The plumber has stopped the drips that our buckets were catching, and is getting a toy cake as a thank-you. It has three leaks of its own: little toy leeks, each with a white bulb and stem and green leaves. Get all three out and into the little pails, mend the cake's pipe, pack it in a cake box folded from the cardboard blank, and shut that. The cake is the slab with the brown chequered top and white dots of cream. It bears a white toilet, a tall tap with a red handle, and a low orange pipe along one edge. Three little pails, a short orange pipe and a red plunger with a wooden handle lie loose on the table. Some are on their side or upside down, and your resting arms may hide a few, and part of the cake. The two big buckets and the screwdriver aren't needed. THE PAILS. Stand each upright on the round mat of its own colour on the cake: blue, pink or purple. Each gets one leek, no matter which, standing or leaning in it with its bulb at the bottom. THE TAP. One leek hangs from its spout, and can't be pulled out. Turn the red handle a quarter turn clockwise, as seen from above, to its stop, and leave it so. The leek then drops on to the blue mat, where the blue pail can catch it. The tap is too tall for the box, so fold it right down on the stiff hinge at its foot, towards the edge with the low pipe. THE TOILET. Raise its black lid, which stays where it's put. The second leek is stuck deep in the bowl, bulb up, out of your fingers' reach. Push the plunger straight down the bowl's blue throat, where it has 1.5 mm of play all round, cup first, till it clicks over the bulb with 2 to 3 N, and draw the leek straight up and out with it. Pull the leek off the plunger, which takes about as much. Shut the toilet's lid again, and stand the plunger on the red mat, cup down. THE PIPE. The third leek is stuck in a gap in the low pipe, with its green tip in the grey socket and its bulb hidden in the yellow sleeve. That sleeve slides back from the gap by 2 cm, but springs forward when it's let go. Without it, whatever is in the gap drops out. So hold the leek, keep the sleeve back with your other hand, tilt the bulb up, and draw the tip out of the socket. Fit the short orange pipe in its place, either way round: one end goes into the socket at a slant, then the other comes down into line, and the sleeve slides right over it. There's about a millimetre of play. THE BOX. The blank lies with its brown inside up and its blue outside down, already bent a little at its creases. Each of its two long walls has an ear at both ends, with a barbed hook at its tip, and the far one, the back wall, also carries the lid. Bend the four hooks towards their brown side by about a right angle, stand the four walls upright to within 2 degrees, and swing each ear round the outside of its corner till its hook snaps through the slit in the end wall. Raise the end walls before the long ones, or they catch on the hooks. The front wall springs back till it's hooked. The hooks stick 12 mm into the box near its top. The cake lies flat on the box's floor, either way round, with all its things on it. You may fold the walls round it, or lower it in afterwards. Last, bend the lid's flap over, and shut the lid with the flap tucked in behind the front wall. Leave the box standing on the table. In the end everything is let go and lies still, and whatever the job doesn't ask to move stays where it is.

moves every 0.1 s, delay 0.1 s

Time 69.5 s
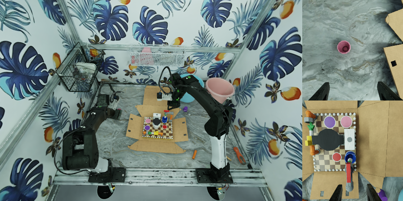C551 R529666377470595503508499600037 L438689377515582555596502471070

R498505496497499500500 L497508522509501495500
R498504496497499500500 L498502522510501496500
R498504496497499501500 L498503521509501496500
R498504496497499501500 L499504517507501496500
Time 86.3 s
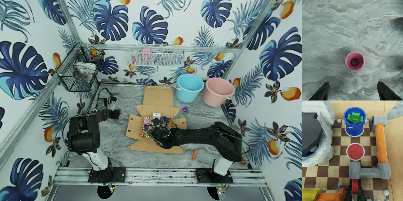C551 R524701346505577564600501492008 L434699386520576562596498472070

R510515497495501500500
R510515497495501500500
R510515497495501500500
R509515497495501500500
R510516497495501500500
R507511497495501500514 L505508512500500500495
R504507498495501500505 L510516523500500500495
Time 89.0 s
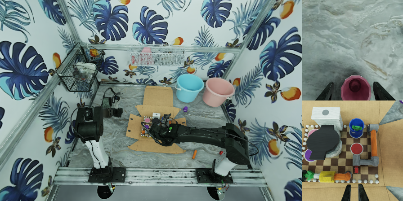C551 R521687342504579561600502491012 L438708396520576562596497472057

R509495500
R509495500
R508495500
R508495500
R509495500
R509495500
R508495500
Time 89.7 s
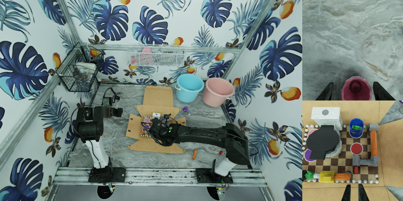C551 R521687342504579561600502491012 L438708397520576562596498472057

R508495500
R509495500
R509495500
R508495500
R508495500
R509495500
R509495500
R508495499
R509495500
R509495500
R509495500
R509495500
R508495500
R508496500
R507498500
R506500500
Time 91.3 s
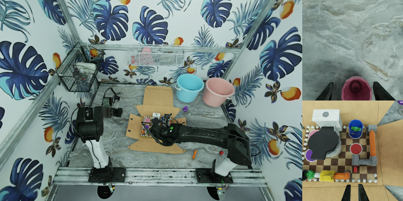C551 R522685342504579561600502491012 L438708397520576562596498472057

R506500501
R505500501
R505500501
R519496503497499498500 L500501500499500500495
R534492505495497498500 L500500500500500500495
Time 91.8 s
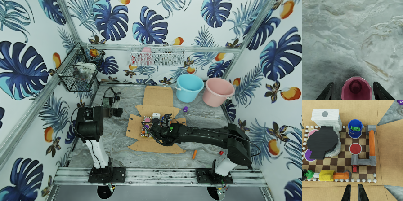C551 R522685342504579561600502491012 L438708397520576562596498472056

R545490505493495498500 L500501500499500500490
R550492504492493496540 L500501499499500500490
R547496501490490495540 L500501499499500500490
R544500500489489495539 L500502498499500500490
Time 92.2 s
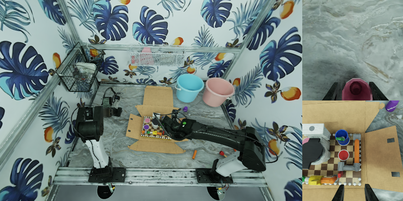C551 R536678346502581558600504492052 L438708397520575563596498472042

R544500499488488495518 L500502497499500500490
R543500498488488495509 L500502498499500500490
R542500497488487495500 L500502497499500500490
R542501496488487496500 L500502498499500500495
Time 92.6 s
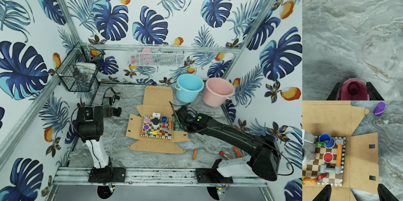C551 R550674349500585552600502497069 L438708397520575563596498472037

R542501496488486496500 L500502498499500500495
R541500496488486497500 L500502497499500500495
R539499496487486498500 L500492497499500500505
R537496497488485499500 L500482498
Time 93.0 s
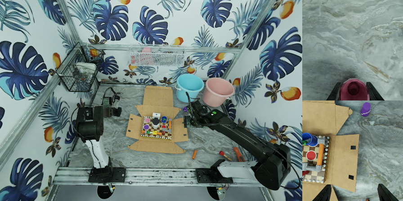C551 R566672351500590544600499502069 L438708397520575563596498472037

R534492499490485500500 L501473497
R534490500490485500500 L509466494500502501500
R534490500490485501500 L517462490501505501500
R534492500490485501500 L524464486500507500500
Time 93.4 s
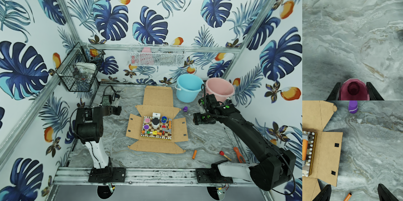C551 R580667353499593537600498508069 L440701397521576562596498470037

R534496500489485501500 L530472482499509500500
R533497499488484501500 L534478479499511500500
R533496500489484502500 L539481477499513500500
R519499498491487502500 L540483475500514500500
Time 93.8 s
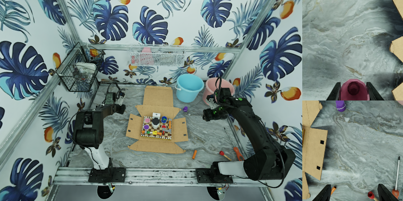C551 R594663356498595530599497515069 L451695394527575560592498461037

R505503495493489503500 L540485473500514500500
R494506494495491504500 L540488472499514500500
R493506497496494504500 L541492471499515500500
R495506499497496504500 L541496470499515500500
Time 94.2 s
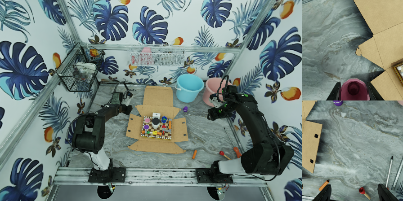C551 R597662355497597526598497522069 L465690390535575557586499449037

R495505500498497504500 L540497470499515500500
R496505501498497503500 L539499471499515500500
R496505501498498503500 L539499472499515500500
R496505501498498503500 L536500474500514499500
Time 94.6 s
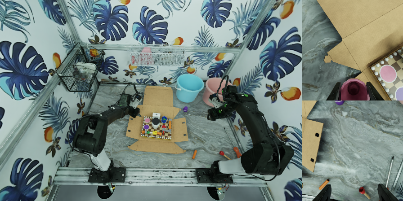C551 R597662355497597526597498522069 L479691384542575551577499437037

R496505501498498503500 L525500478500511499500
R496505501498498503500 L520501481500509499500
R496505501498498503500 L518500484500508499500
R496504500498498503500 L518500486501508499500
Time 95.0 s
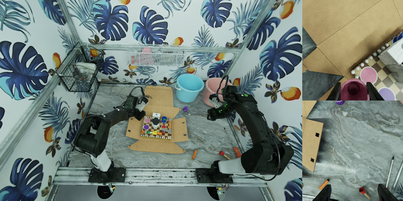C551 R596663355496597525597499523069 L488691380547575546571499430037

R497503500499498502500 L517500487501508499500
L514501489500507499500
L510502490500506499500
L509502491500505500500
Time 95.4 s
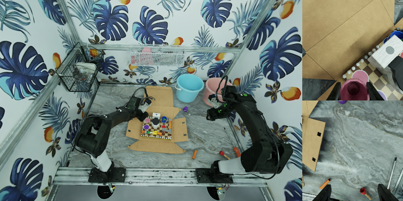C551 R596663355494597524597500524069 L492691378549575545568499427037

L509503491500505500500
L510503491500505500500
L508504492500505500500
L505503494500504500500
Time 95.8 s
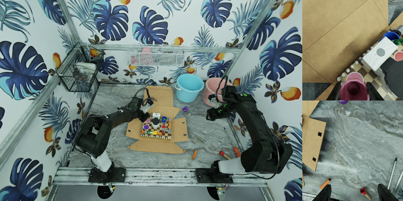C551 R595663355494597524597500524069 L495691376551575543565499424037

L502503496500503500500
L501502496
L501502496
L501502496
L501502496
L501502496
L500502496
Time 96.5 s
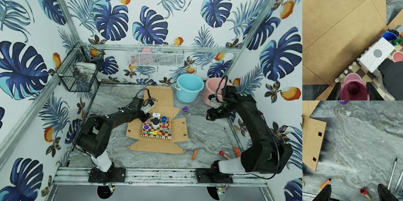C551 R595663355493597524597500525069 L496691376551575543564500424037

L500502496
L500502497
L500502497
L500502497
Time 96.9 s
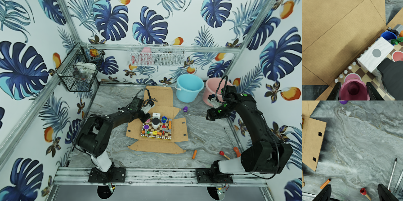C551 R595663355493597524597500525069 L496691376551575542564500423037

L500502497
L500502497
L500502497
L499502497
L500501498
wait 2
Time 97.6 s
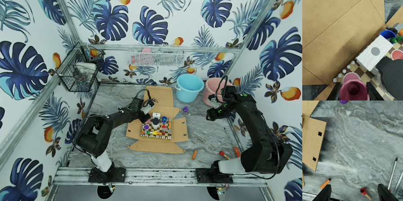C551 R595664355493597524597501525069 L496692375552575542563499423037

hold
L499508501
L499515502499500500500
L499520503
L499520503
L499515504
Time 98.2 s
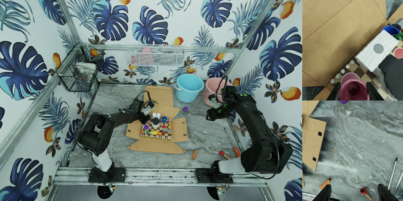C551 R595664355493597524597501525069 L497698375551576540563498422037

L500510504
L500508505500500499500
L500506504
L499507503
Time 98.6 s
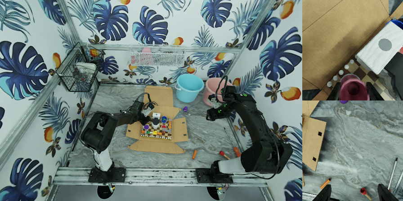C551 R595664355493597524597501525069 L497701375552576539562498422037

L498507503
L498508503
L497507502
L497504502
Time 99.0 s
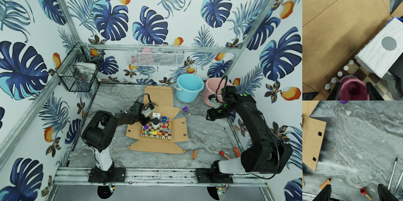C551 R595664355493597524597500525069 L498702375553575540562498422037

L496505501
L496504501
L496504501
L496504501
L496505501
L496504501
L496504501
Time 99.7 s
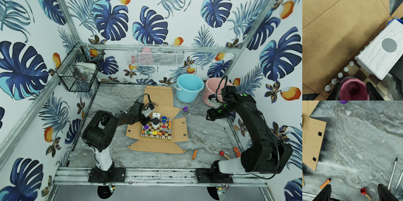C551 R595664355493597524597500525069 L498702376553575540562498421037

L496505500
L496504501
L496504501
L496504500
L496504500
L496504501
L496504500
L496504500
L496504501
L496504500
L496504500
L496504500
L496504500
L496504501
L496504500
L496504500
L496504500
L496504500
L496504500
L496504500
L496504500
L496504500
L497504500
L497504499
L497504499
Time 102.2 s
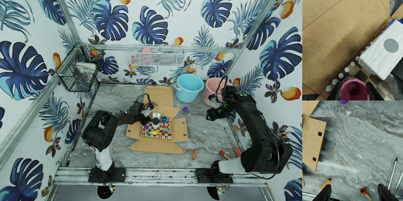C551 R595664355493597524597500525069 L498702376554574540562497421037

L497504499
L497504499
L497504499
L498504499
L498504499
L498504499
L498504499
L498503499
L498504499
L498504499
R496509512504496503500 L498504499499500501514
R493517523508493505500 L498504499499500501512
R491520528510491506500 L499502499500500501508
R489520535513489506500 L503493500
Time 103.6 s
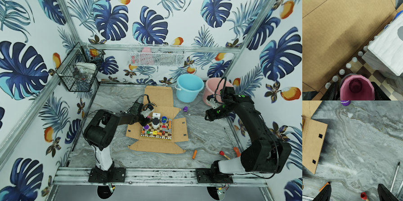C551 R594669358489596526596503529069 L495706375551577538563497422049

R488519540516488507500 L505489501503501498500
R489516538515488506500 L505489501503501498500
R488517540516487507500 L505489501503500498500
R488516543518487507500 L505489501503500498500
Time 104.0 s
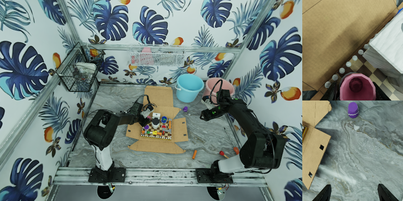C551 R590677367480592534592506539069 L495706375551577538563497422049

R489514539517488507500 L505489501
R488515540517488507500 L505489501
R487515542518487508500 L506489501
R488513539517488507500 L505489501
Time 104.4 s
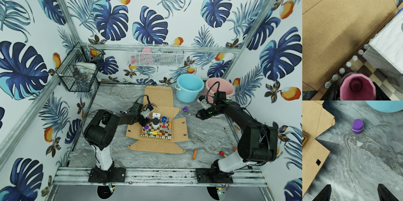C551 R587684375471587541588507548069 L495706375551577539563497422049

R488514539517487507500 L499482497
R488511539518487507500 L495477494
R488510537518488507500 L493473492
R491505527514491505500 L496475497502501498500
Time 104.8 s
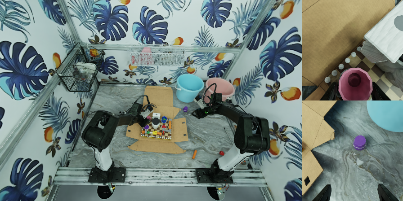C551 R584691385461579546582507557069 L494704374551577539563497423049

R492502523512492505500 L496477498502501498500
R493500521512492504500 L497481496
R493502520510493504500 L498479496502502498500
R495502518509494504500 L499478497503502497500
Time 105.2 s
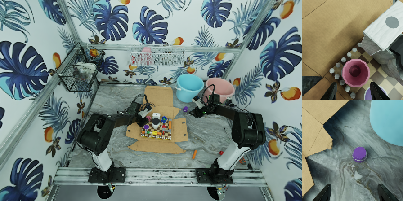C551 R581695391453573550577505564069 L491701372550578539564497423049

R496499516508494503500 L500481498502502497500
R496498515508495503500 L500483497502502497500
R496497515508495503500 L501484497502502497500
R497496516508495503500 L502482497502503497500
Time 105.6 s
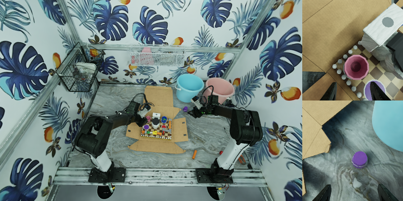C551 R580698393450570551575505566069 L490699371549578539564498424049

R497496515507495503500 L502481498503503497500
R498494514507496502500 L503482499503502497500
R499492512506497502500 L504483500503502496500
R499490510506498501500 L505485501503502496500
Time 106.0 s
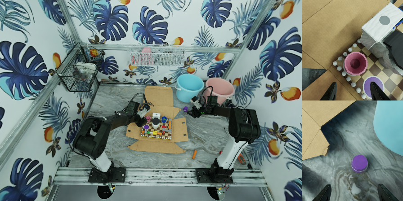C551 R579700395448568551573504569069 L489698370549578539564498423049

R500491509505498501500 L505486501502502496500
R500492508504499501500 L505487501502502496500
R500492507504499501500 L505487501502502496500
R500492507504499501500 L505486501503502496500
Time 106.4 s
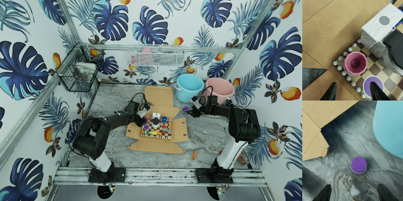C551 R579699395447567552572503569069 L489698370549578539564498423049

R500493507503499501500 L506486501503503496500
R500493506503499501500 L506486501503503496500
R500493506503499501500 L506486501503503496500
R500493506503499501500 L506486501503502496500
R500493506503499501500 L506486501502502496500
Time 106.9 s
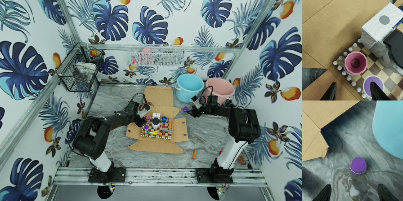C551 R579699396447567552572503569069 L489698370549578539564498423049

R500493506503499501500 L505487501502502496500
R500493506503499501500 L505489501502502497500
R500494505 L504489501502502497500
R500497503 L504489502502502497500
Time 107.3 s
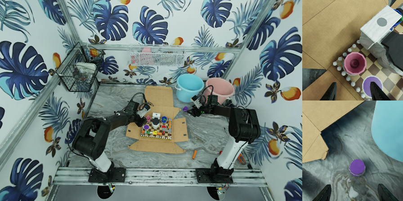C551 R579698397447566553572502569069 L489697370550578539564498423049

L504489501502502497500
L505489501502501497500
L505489501502501497500
L505489501502501497500
